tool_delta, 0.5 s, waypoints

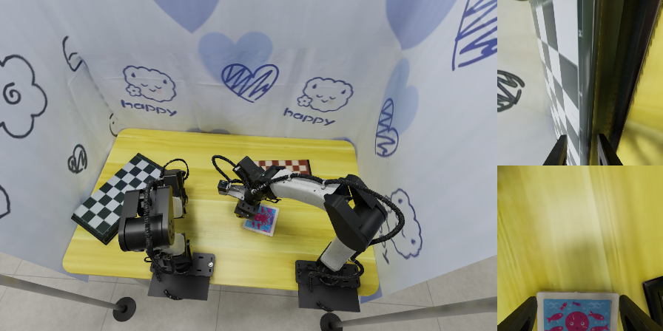R -5 828 380, -34 94 9, 27 1 96, 75. L -351 843 433, -79 47 39, 39 88 -26, 27. Camera 889, 2 83 55, 100 -2 0

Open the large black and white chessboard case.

R500500500500501499499 L502498500501501499496
